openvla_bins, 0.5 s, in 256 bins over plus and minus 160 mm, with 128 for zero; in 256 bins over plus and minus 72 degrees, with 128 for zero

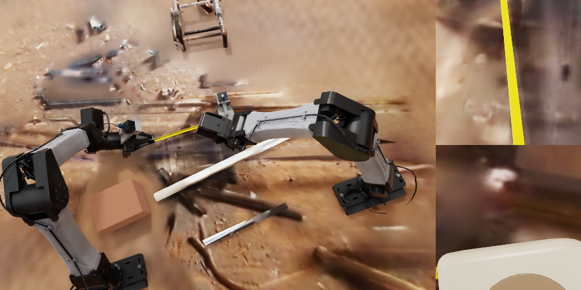R 32 -66 897, -6 -25 97, 98 -22 0, 69. L -227 -19 906, 91 -5 42, 21 92 -32, 15. Camera 856, -9 -31 -95

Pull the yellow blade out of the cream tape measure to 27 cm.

128 128 128 128 128 128 150 107 122 134 134 125 126 0
